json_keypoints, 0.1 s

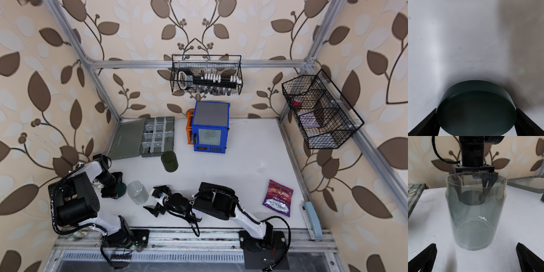R 170 216 43, 31 94 -13, 95 -31 0, 94. L 221 409 16, 0 -1 -100, 100 6 -1, 82. Camera -127 -61 895, 63 2 -78, 1 -100 -2
{"right": {"points": [132.4, 102.8, 58.2, 115.5, 233.5, 42.7, 223.5, 198.1, 43.0]}, "left": {"points": [221.9, 409.9, 135.8, 272.5, 411.7, 15.5, 170.2, 405.6, 16.1]}}

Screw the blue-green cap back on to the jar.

{"right": {"points": [133.5, 102.0, 58.4, 117.4, 233.0, 43.4, 225.5, 196.7, 43.3]}, "left": {"points": [222.9, 409.7, 137.7, 253.0, 411.1, 17.5, 191.8, 407.5, 17.8]}}
